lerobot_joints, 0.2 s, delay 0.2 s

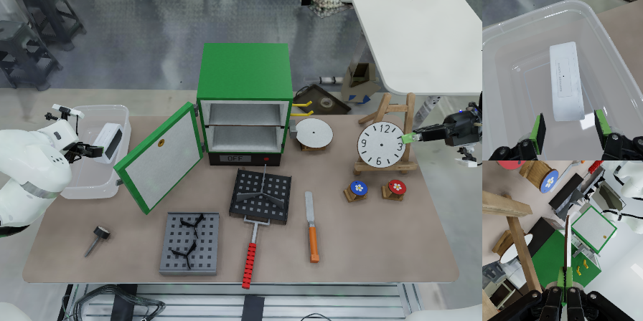R joints -27 23 -3 -100 56 70 96, 530 -447 187, -12 95 -27, -67 13 73, 4. L joints -34 -12 40 -149 -38 175 56, 558 477 102, 61 -12 -79, -22 -98 -2, 65. Camera 1 -1 867, 56 1 -83, 1 -100 -1
{"right_j1.pos": -26.8, "right_j2.pos": 23.0, "right_j3.pos": -2.6, "right_j4.pos": -99.6, "right_j5.pos": 56.0, "right_j6.pos": 70.3, "right_j7.pos": 95.9, "right_grip.pos": 4, "left_j1.pos": -34.0, "left_j2.pos": -12.4, "left_j3.pos": 39.9, "left_j4.pos": -148.6, "left_j5.pos": -38.1, "left_j6.pos": 175.5, "left_j7.pos": 56.4, "left_grip.pos": 75}

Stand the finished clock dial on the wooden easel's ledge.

{"right_j1.pos": -29.1, "right_j2.pos": 29.6, "right_j3.pos": -2.7, "right_j4.pos": -89.5, "right_j5.pos": 53.9, "right_j6.pos": 66.6, "right_j7.pos": 85.4, "right_grip.pos": 0, "left_j1.pos": -34.0, "left_j2.pos": -12.4, "left_j3.pos": 39.9, "left_j4.pos": -148.6, "left_j5.pos": -38.1, "left_j6.pos": 175.5, "left_j7.pos": 56.4, "left_grip.pos": 75}
